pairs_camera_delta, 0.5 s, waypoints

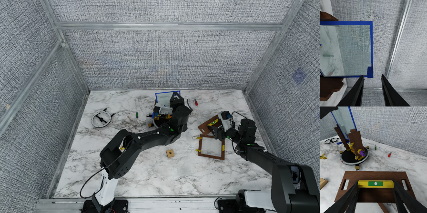R 286 92 887, -52 -36 77, 83 -44 35, 68. L 77 -50 848, -7 -77 64, -13 -63 -77, 38. Camera 885, 0 -63 -78

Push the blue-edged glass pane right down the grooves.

R: position x=+0 y=+0 z=+0 grip=-41 | L: position x=+0 y=-7 z=+10 rotation rx=-0.6 ry=-0.2 rz=+0.5 grip=+1
